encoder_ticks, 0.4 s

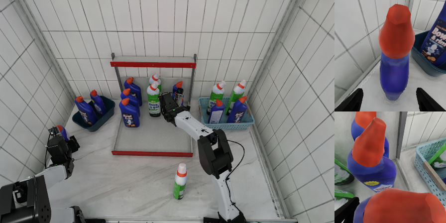R joints 35 127 106 -25 38 33, 551 -113 150, 78 -27 -57, -33 -94 -1, 91. L joints 17 79 26 28 -14 -6, 349 456 121, 76 49 -42, 54 -84 -1, 72. Camera -116 -57 900, 65 1 -76, 1 -100 0
2448,3496,3258,1763,2479,2425,91,2247,2942,2340,2364,1888,1983,72

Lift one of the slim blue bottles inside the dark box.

2487,3401,3175,1723,2493,2443,92,2263,3050,2407,2457,1910,2000,71
